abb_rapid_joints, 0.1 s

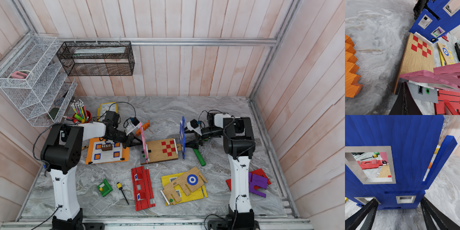R joints 3 138 93 -61 -75 -103, 395 -126 60, -10 96 -26, 99 10 -4, 78. L joints -10 123 74 -25 53 35, 390 96 34, 3 -81 -58, -82 -35 45, 1. Camera -124 -62 877, 64 -1 -77, -1 -100 0
T_ROB_R: MoveAbsJ [3.4,137.9,93.3,-60.6,-74.6,-103.3], vmax, fine, tool0;
T_ROB_R: g_MoveTo 77.6;
T_ROB_L: MoveAbsJ [-9.8,123.3,74.3,-24.6,52.7,35.2], vmax, fine, tool0;
T_ROB_L: g_MoveTo 1.4;

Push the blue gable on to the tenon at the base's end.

T_ROB_R: MoveAbsJ [4.5,138.3,94.1,-61.9,-74.6,-104.8], vmax, fine, tool0;
T_ROB_R: g_MoveTo 65.9;
T_ROB_L: MoveAbsJ [-9.7,123.5,74.2,-25.5,51.6,35.0], vmax, fine, tool0;
T_ROB_L: g_MoveTo 1.6;
